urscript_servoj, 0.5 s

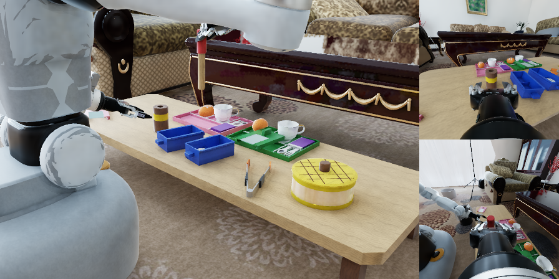R joints 7 24 -33 108 60 -25 -47, 449 -76 566, 17 84 -51, 98 -20 0, 26. L joints 77 -40 -12 -106 -40 0 -10, 481 224 265, 87 -31 -39, -33 -94 1, 78. Camera -434 -880 733, 70 61 -37, 66 -75 1
servoj([0.1297, 0.4105, -0.5690, 1.8853, 1.0434, -0.4350, -0.8281]) # right
rq_move(189) # right
servoj([1.3508, -0.7019, -0.2027, -1.8450, -0.6918, 0.0041, -0.1665]) # left
rq_move(57) # left

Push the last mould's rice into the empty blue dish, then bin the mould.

rq_move(255) # right
servoj([1.2062, -0.7864, -0.1408, -1.7391, -0.6478, 0.0517, -0.1425]) # left
rq_move(58) # left
